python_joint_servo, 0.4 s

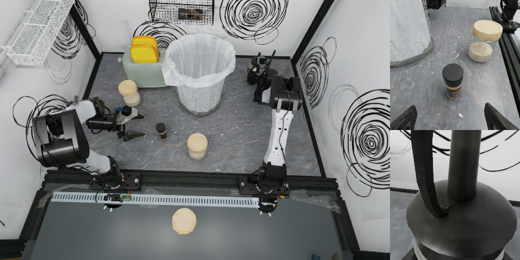R joints -6 144 78 55 -17 -3, 619 -324 41, 97 18 -19, 18 -98 0, 62. L joints 16 81 38 -58 65 103, 205 206 126, 17 -89 -42, -98 -19 0, 81. Camera -199 -24 863, 47 1 -88, 3 -100 1
right.servo_j([-0.113, 2.506, 1.356, 0.965, -0.288, -0.051])
right.gripper.move(0.062)
left.servo_j([0.282, 1.414, 0.658, -1.017, 1.128, 1.805])
left.gripper.move(0.081)

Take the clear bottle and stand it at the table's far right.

right.servo_j([-0.112, 2.519, 1.356, 0.990, -0.287, -0.044])
right.gripper.move(0.050)
left.servo_j([0.030, 1.334, 0.446, -0.364, 1.120, 1.224])
left.gripper.move(0.082)
